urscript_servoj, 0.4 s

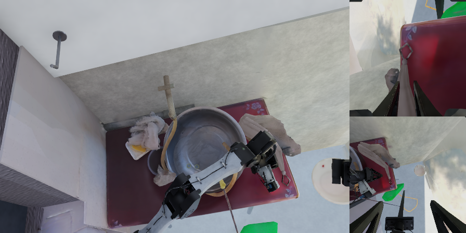R joints -12 76 99 -83 -5 -12, 277 -354 321, 49 -1 -87, 2 -100 3, 92. L joints -49 142 125 -45 19 109, 345 -172 73, 5 -55 -83, -27 79 -54, 29. Camera 7 -25 1154, 44 22 -87, 11 -98 -19
servoj([-0.2047, 1.3333, 1.7204, -1.4516, -0.0870, -0.2111]) # right
rq_move(0) # right
servoj([-0.8516, 2.4727, 2.1775, -0.7787, 0.3312, 1.9069]) # left
rq_move(174) # left

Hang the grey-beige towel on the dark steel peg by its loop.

servoj([-0.8609, 2.5312, 2.2422, -0.7654, 0.3655, 1.9572]) # left
